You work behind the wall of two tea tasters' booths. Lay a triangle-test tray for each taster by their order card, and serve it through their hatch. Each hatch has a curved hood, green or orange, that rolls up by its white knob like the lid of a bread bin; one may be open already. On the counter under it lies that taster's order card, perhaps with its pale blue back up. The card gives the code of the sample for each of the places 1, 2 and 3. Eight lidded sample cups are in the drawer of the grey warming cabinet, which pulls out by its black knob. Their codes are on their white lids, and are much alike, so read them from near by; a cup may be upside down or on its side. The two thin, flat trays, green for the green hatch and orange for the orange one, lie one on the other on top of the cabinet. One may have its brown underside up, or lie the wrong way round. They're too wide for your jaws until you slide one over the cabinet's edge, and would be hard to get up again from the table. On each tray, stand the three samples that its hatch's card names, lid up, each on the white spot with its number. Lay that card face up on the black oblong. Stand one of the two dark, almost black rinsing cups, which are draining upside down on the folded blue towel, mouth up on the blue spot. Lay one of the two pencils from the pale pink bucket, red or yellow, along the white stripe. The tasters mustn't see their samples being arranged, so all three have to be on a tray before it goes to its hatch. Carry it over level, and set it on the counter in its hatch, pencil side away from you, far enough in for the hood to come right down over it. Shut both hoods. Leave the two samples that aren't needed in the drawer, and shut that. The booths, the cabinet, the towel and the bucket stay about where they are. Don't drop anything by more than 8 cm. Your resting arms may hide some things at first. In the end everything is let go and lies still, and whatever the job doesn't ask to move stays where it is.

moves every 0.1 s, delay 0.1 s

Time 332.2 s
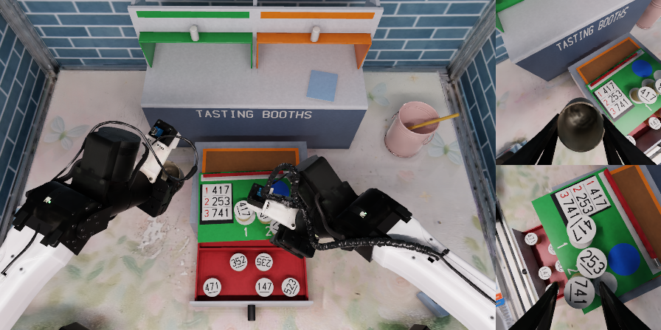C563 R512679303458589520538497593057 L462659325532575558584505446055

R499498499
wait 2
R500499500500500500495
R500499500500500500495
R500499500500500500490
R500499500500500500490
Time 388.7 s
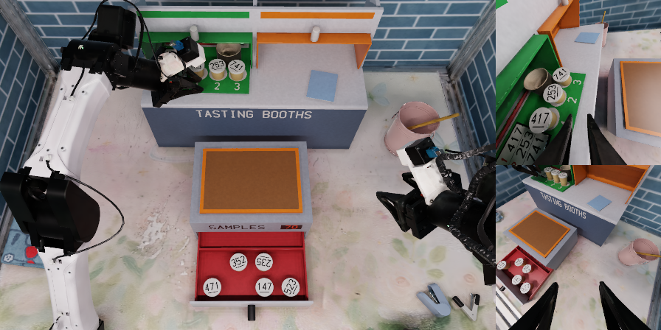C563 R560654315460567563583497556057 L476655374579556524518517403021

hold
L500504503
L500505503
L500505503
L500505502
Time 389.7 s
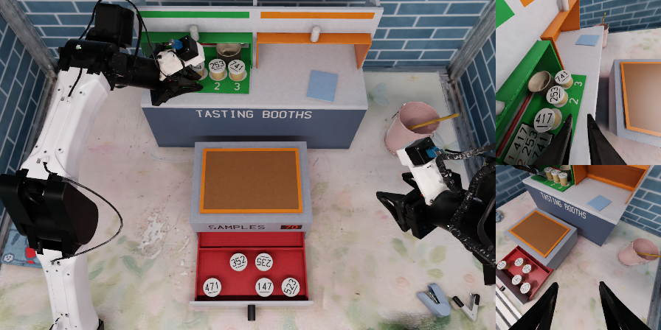C563 R560654315460567563583497556057 L476654374579556526518519404021

L500502500
hold
L500502500
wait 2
L500499505500496499519
L500495510501492498519
L499488515502485496510
L499475519505479495500
L498463518507475493500
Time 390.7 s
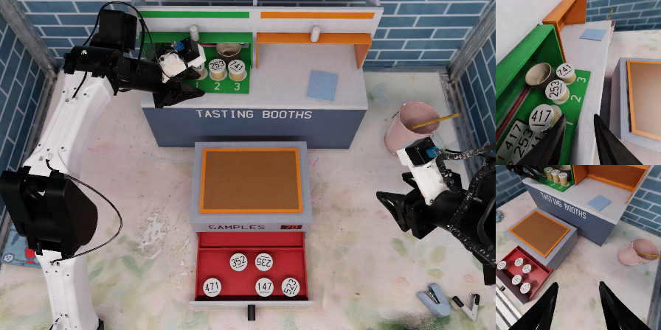C563 R560654315460567563583497556057 L475659377577556529526515404039

L499454518510472493500
L500456515509472492500
L501460514508471492500
L498466514506471492500
L496468513505470492500
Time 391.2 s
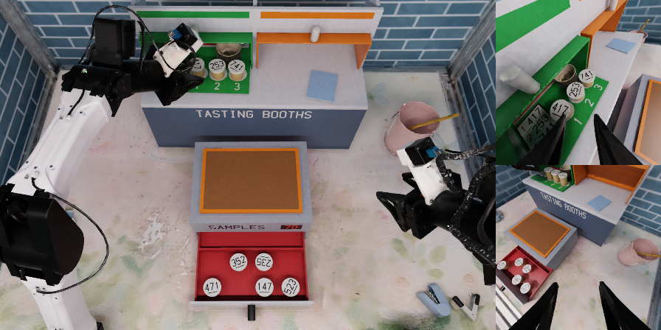C563 R560654315460567563583497556057 L473652381567552554554515418039

L494468512505470492500
L494467510506469492500
L493466509507469492500
L492466508507469492500
L491466508507469492500
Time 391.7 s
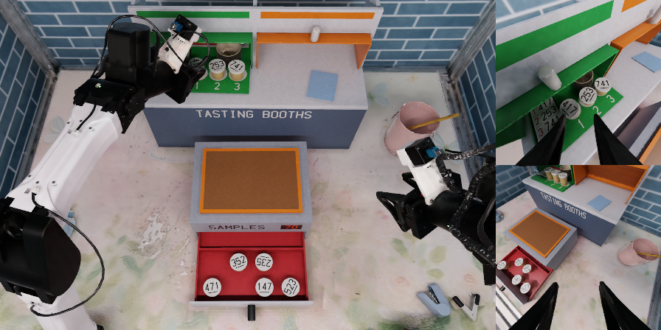C563 R560654315460567563583497556057 L472649383548549573579511440039

L490467507506469492500
L489468506506468492500
L489466505507468492500
L488463506507468492500
L488463506507468493500
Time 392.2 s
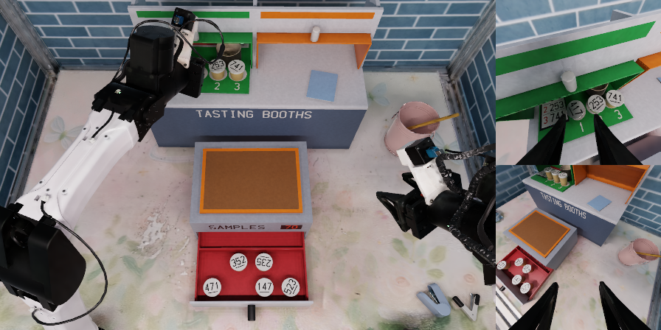C563 R560654315460567563583497556057 L471647385527548584594507466039

L492473513506474494500
L496488518504480495500
L498501517501486497500
L498506515500490498500
L500501512501494499500
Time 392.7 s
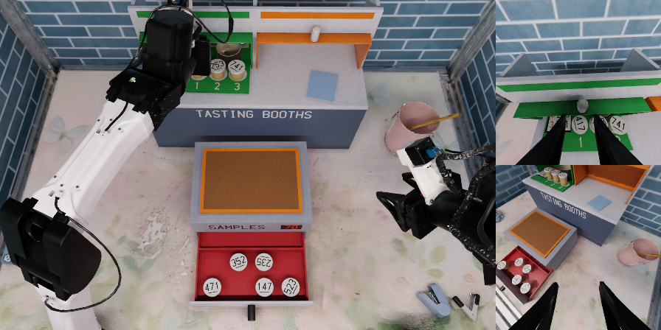C563 R560654315460567563583497556057 L470638390506541591600502493039

L502495511502496499500
L502493510503497499500
L502494510503497499500
L501497510502497499500
L501497508502497499500
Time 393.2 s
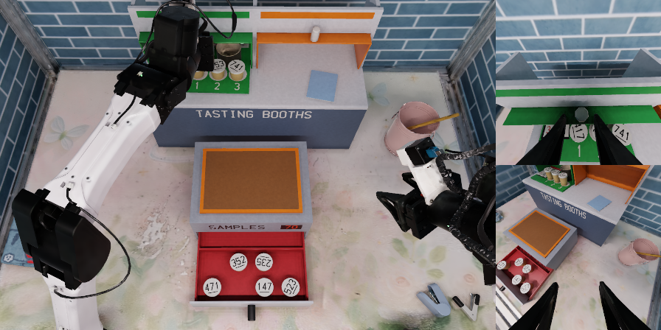C563 R560654315460567563583497556057 L471639393504541591600501495039

L500497507502497499500
L499497506502497500500
L499495505502497499500
L499495504502498499500
L499495503
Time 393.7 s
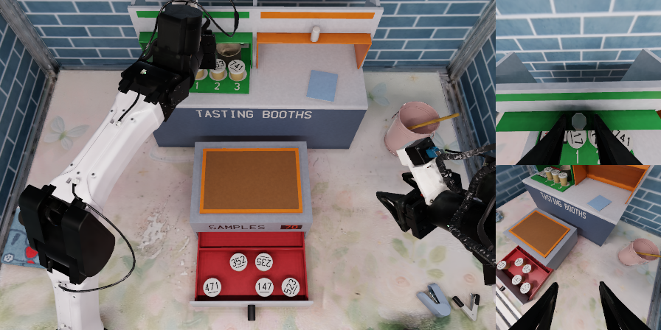C563 R560654315460567563583497556057 L472640395504541591600501495039

L500494503502498500500
L500494503
L500495502
L499498501
hold
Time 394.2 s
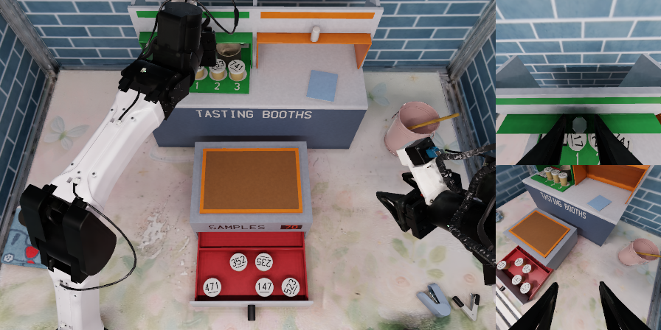C563 R560654315460567563583497556057 L471639396503539592600501496039

hold
hold
hold
L500499500500500499495
L500500500500500499495
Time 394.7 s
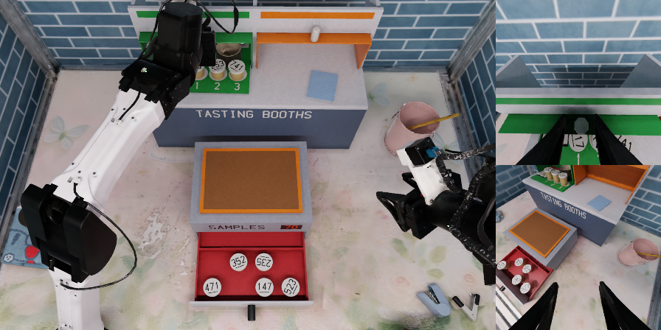C563 R560654315460567563583497556057 L471639396502539592600501497038

L500500500500500500494
L501501500500500500494
L501501500500500500494
L500501500500500500494
L500501500500500500494
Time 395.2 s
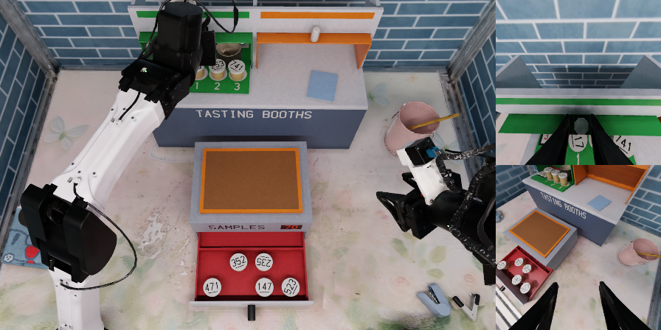C563 R560654315460567563583497556057 L471639396502539592600501497028

L500500500500500500494
L500500500500500500494
L500500500500500500494
L500500500500500500494
L500500500500500500494
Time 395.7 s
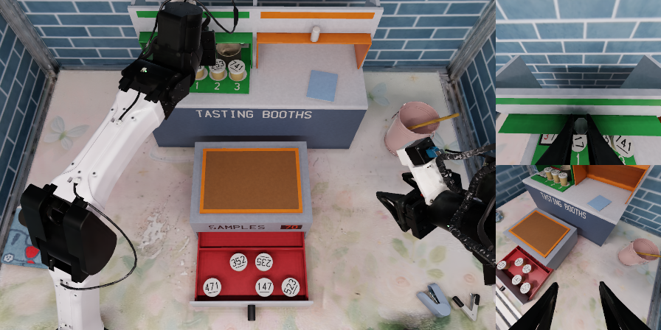C563 R560654315460567563583497556057 L471639396502539592600501497017

L500500500500500500494
L500500500500500500495
L500500500500500500495
L500500500500500500495
L500500500500500500507
hold
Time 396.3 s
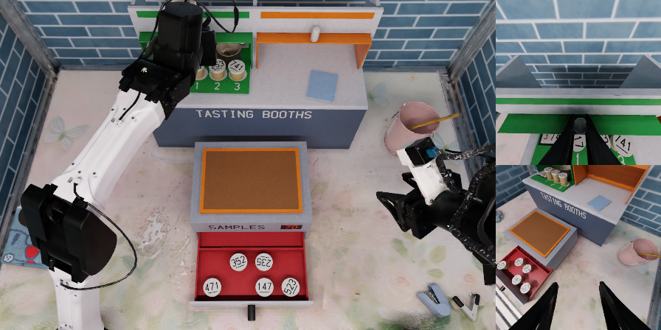C563 R560654315460567563583497556057 L471639396502539592600501497015

L500498497502500500500
L501497493503500499500
L501496485506499498500
L502496477507500498500
L502499469507500497500
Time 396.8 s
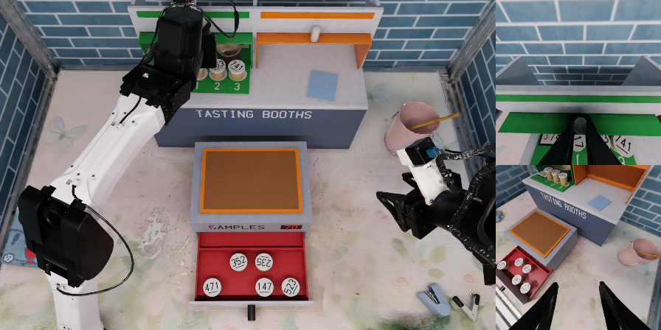C563 R560654315460567563583497556057 L471639394502535594600500498015

L502503463506499497500
L502509461505499497500
L502513462505500497500
L502518465505500497500
L503523468505500497500
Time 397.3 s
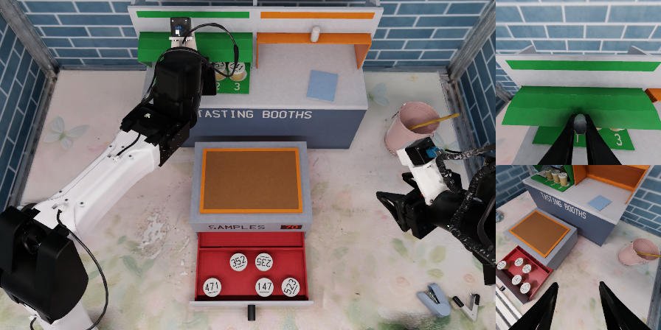C563 R560654315460567563583497556057 L471643382502527596600500499015

L503528472505500497500
L502533475504501498500
L501540479
L501547481
L501543486497502501500
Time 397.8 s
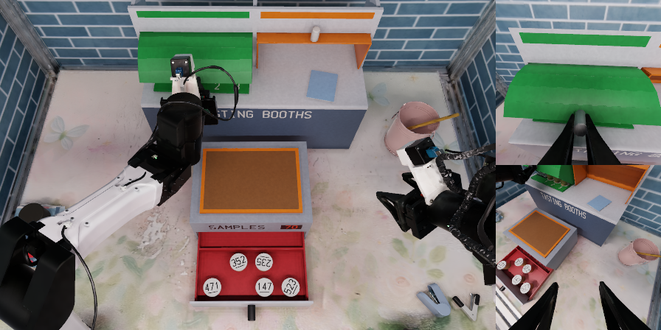C563 R560654315460567563583497556057 L470652373501517599600497500015

L501548488494503502500
L501550491492503503500
L500553492491502504500
L501550493490502504500
L502550493488503505500
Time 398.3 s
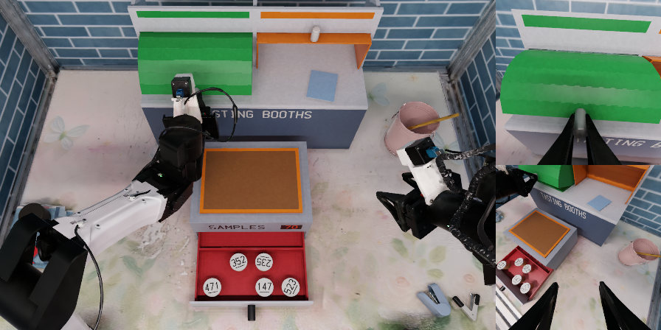C563 R560654315460567563583497556057 L470658370501512599600495500015

L501552493486503506500
L501551493485503507500
L501550493484503508500
L500543493484503508500
L500536492484503509500
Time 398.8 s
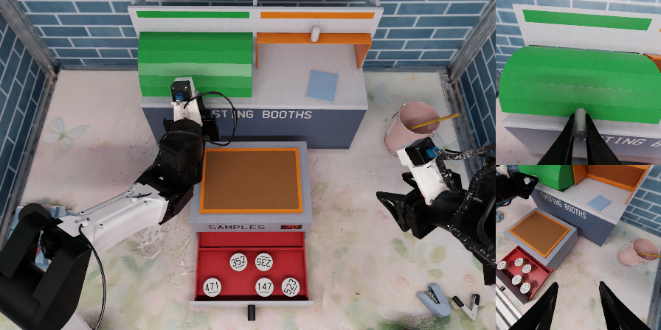C563 R560654315460567563583497556057 L470659370501512599600494500015

L501532493485503508500
L501527494486503507500
L501523495489503506500
L501520495490503505500
L501518495492503504500
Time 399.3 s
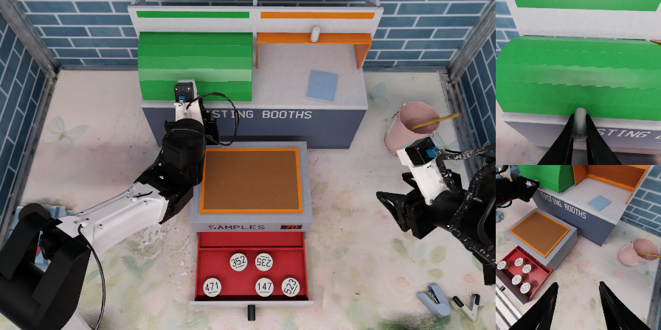C563 R560654315460567563583497556057 L470663369501518598600497500015

L501517496492503504500
L501516496493503504500
L501516496493503504500
L501514496493503503500
L501511496495502503500
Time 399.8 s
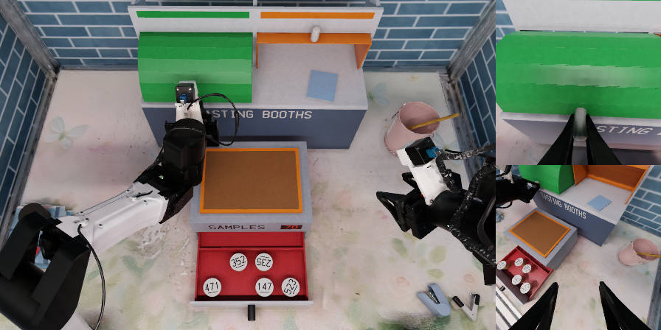C563 R560654315460567563583497556057 L470665369501521598600498499015

L501507497497502502500
L500507497497501502500
L501507497497501502500
L500507497497501502500
L499506498
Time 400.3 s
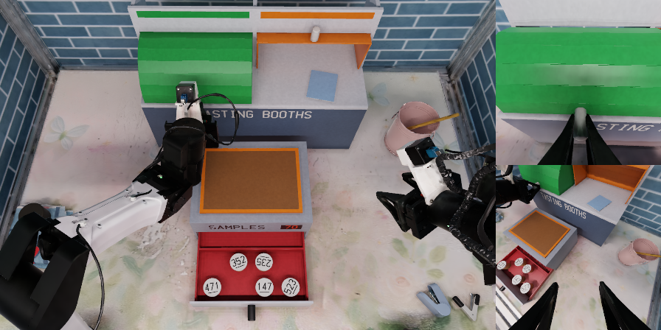C563 R560654315460567563583497556057 L470665369502523597600499498015

L499505498
R500500500500500500495 L499505498498500501540
R500500500500500500495 L499505498498500501540
R500500500500500499490 L499496501502499499540
R500500500500500500490 L500484505507498497540
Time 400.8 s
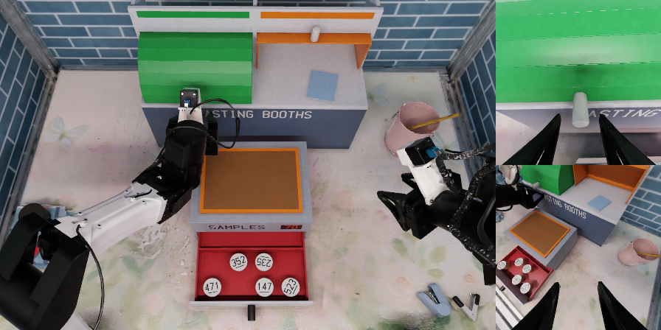C563 R560654315460567563583497556053 L470671367503531595600503496054

R500500500500500500490 L501481506508498496531
R500500500500500500490 L500482506508498496511
R500500500500500500490 L500483506508498496500
R500500500500500500492 L500485505506498497500
R500500500500500500495 L500489503504499498500
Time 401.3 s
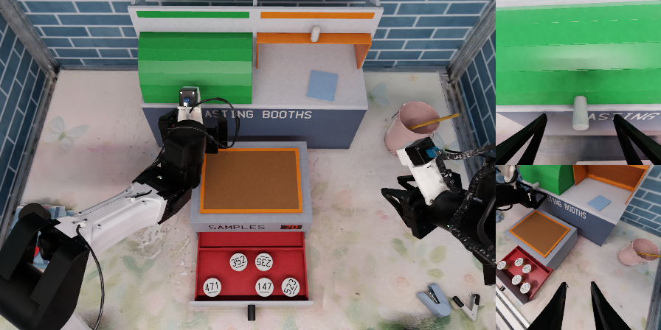C563 R560654315460567563583497556033 L470669368503528596600502496093

L500494502
L500496501
L500497501
L500498501
R496501503500498499500 L500497496
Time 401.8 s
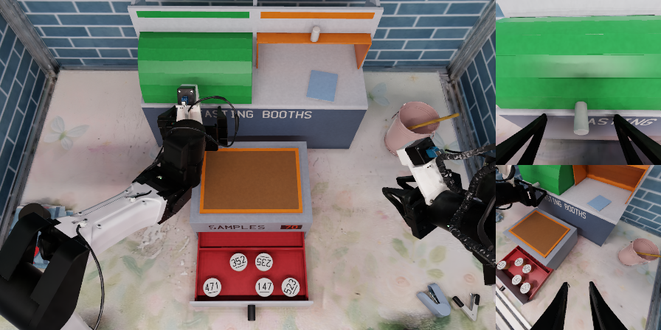C563 R560654315460567563583497556030 L470668368503526597600500497093

R491502506500497499500 L501496492
R483504512500493499500 L498495483498500502500
R476505517500491499500 L496493474496501503500
R470506521500488499500 L488494468491507506500
R466506523500487499500 L479499467486511509500
R464505525500486499500 L472504470483515512500
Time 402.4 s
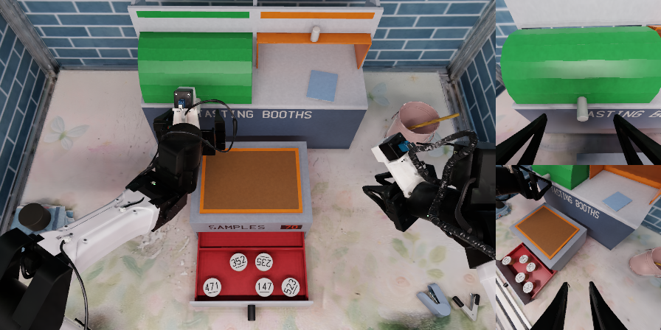C563 R551659318453570554575500566030 L469663363504527596600502495093

R463505525500486499500 L466509473481516513500
R474501519502490500500 L476516478483513511500
R473502519501490500500 L478516477482514511500
R470503519501488500500 L477513476482515511500
R471502518501489500500 L479508479485513509500
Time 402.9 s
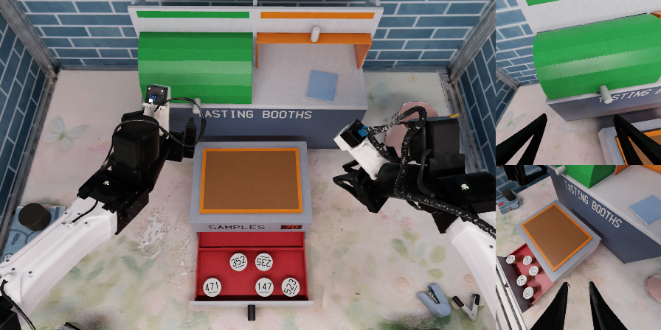C563 R539663325446573542564502577030 L457660358511541591598512482093

R471504515500488501500 L486498485491509505500
R472502512501487501500 L499497489495508502500
R466502515500485502500 L502500491496506501500
R463505514499483501500 L502500493498504500500
R462508514497483501500 L500497494
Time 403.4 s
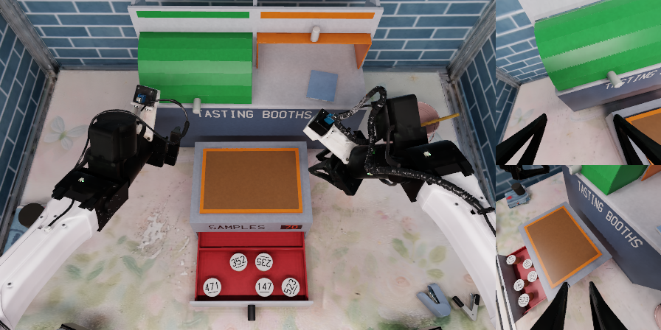C563 R528667332442575532551503586030 L452661355514548586595516475093

R461510512496482501500 L499496495
R461512512494482501500 L499496495
R460514511493482500500 L499496495
R471511505494486500500 L499496495
R471512503494487500500 L499496495
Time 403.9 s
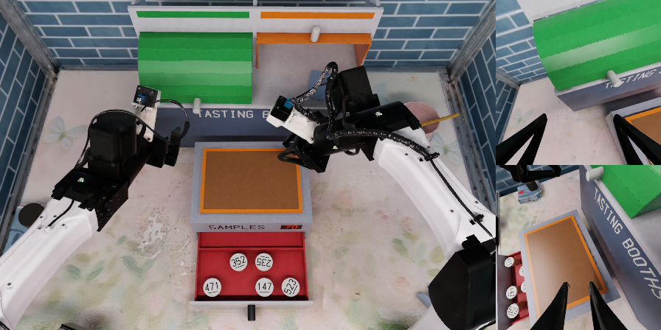C563 R513671341437576518533506594030 L452661355515549586595516474093

R473512503493487500500 L499497496
R473510505494488501500 L500499497
R476513502493489500500 L500502498
R481512498493490500500
R482509499494491500500
